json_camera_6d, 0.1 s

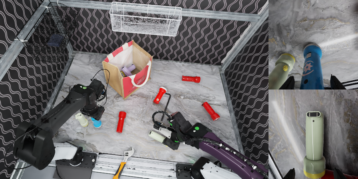R 168 253 796, -31 37 88, 48 -73 48, 57. L -208 140 821, -2 52 85, 92 35 -19, 53. Camera 884, 2 -53 -85
{"right": {"position": [0.168, 0.253, 0.796], "rotation": [-0.821, -0.570, -0.044, 0.483, -0.733, 0.480], "gripper": 0.057}, "left": {"position": [-0.208, 0.140, 0.821], "rotation": [0.394, -0.781, 0.485, 0.919, 0.348, -0.186], "gripper": 0.053}}

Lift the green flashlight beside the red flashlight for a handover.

{"right": {"position": [0.157, 0.262, 0.824], "rotation": [-0.815, -0.577, -0.053, 0.488, -0.734, 0.472], "gripper": 0.058}, "left": {"position": [-0.207, 0.138, 0.818], "rotation": [0.394, -0.783, 0.482, 0.919, 0.349, -0.184], "gripper": 0.054}}
